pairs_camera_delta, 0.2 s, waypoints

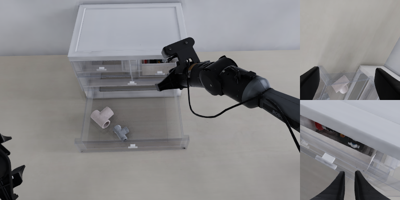R 67 -73 668, -33 -10 94, 88 -41 26, 10. L -321 127 526, -10 -5 99, -38 -92 -9, 67. Camera 697, 0 -56 -83

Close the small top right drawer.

R: position x=-3 y=-12 z=+9 rotation rx=+0.7 ry=-0.3 rz=+0.3 grip=+1 | L: position x=+0 y=+0 z=+0 rotation rx=+0.0 ry=+0.1 rz=+0.0 grip=+1
